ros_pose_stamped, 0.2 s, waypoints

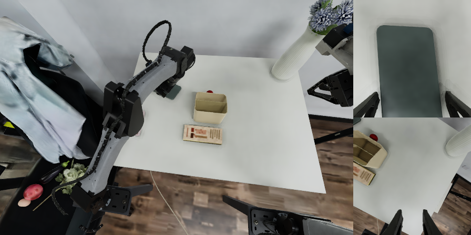R 342 -287 285, 39 16 -91, 50 -86 7, 29. L 499 160 19, 23 43 -87, 89 -45 2, 92. Camera 97 12 614, 38 10 -92, 12 -99 -6
right_pose: {position: {x: 0.3416, y: -0.2875, z: 0.2854}, orientation: {x: -0.941, y: -0.262, z: -0.215, w: 0.025}}
right_gripper: {position: 0.0288}
left_pose: {position: {x: 0.4991, y: 0.1602, z: 0.0188}, orientation: {x: -0.823, y: -0.510, z: -0.218, w: 0.125}}
left_gripper: {position: 0.0921}

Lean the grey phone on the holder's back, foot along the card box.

right_pose: {position: {x: 0.3416, y: -0.2878, z: 0.2851}, orientation: {x: -0.941, y: -0.262, z: -0.214, w: 0.025}}
right_gripper: {position: 0.0296}
left_pose: {position: {x: 0.4926, y: 0.1734, z: 0.0175}, orientation: {x: -0.819, y: -0.499, z: -0.231, w: 0.164}}
left_gripper: {position: 0.0931}
